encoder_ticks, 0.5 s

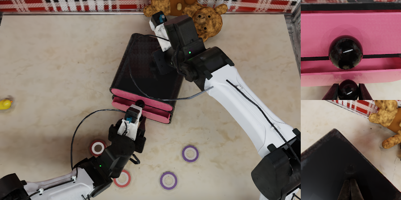R joints 30 114 105 -37 0 0, 475 -33 197, 59 33 -74, 49 -87 0, 0. L joints -51 92 30 37 -27 -11, 310 38 93, 85 -35 -39, -39 -92 -1, 29. Camera 52 12 885, 37 -2 -93, -2 -100 1
2392,3347,3243,1624,2047,2051,0,1464,3097,2392,2465,1746,1924,29

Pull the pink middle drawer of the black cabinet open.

2392,3358,3239,1607,2045,2053,0,1244,2845,2223,2272,1500,1766,18
